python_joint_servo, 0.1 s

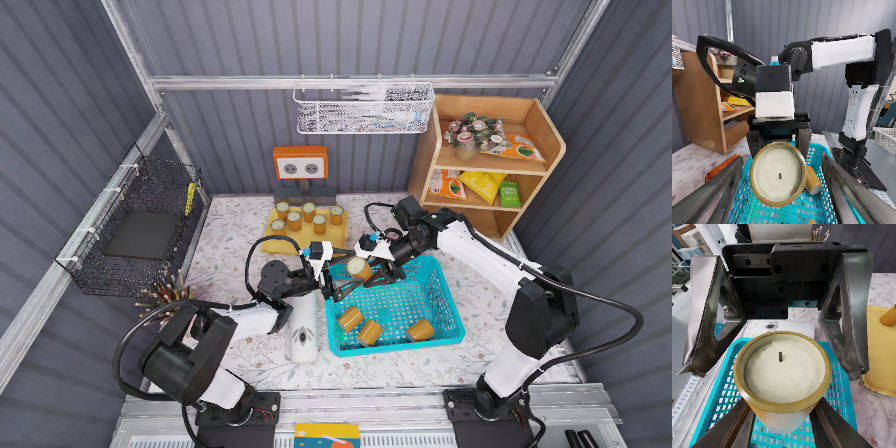R joints 28 100 84 -59 -53 -62, 256 -11 205, -24 78 -58, 97 21 -12, 48. L joints -29 86 28 72 49 -16, 253 15 254, 18 -97 15, -98 -17 9, 78. Camera -123 60 873, 63 0 -77, -2 -100 -1
right.servo_j([0.491, 1.747, 1.472, -1.026, -0.924, -1.074])
right.gripper.move(0.048)
left.servo_j([-0.511, 1.507, 0.487, 1.251, 0.861, -0.279])
left.gripper.move(0.078)

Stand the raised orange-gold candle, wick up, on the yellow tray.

right.servo_j([0.491, 1.747, 1.472, -1.027, -0.924, -1.074])
right.gripper.move(0.003)
left.servo_j([-0.518, 1.518, 0.489, 1.219, 0.848, -0.267])
